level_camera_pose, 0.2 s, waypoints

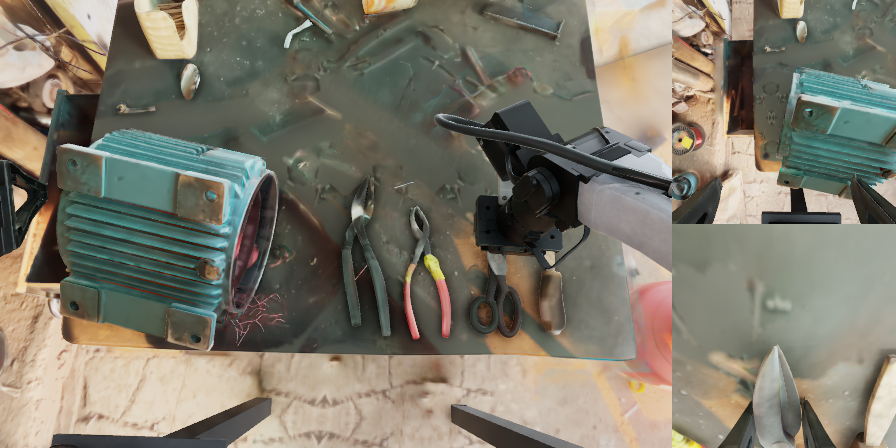R 210 645 159, 1 100 -2, 100 -1 -8, 31. L -299 353 131, 0 89 46, 100 1 -3, 92. Camera 658, -2 96 28, 100 2 0
R553661290501600498600499492031 L425588283500589546600501497092

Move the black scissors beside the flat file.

R553661290501600498600499492058 L425588283500589546600502497092
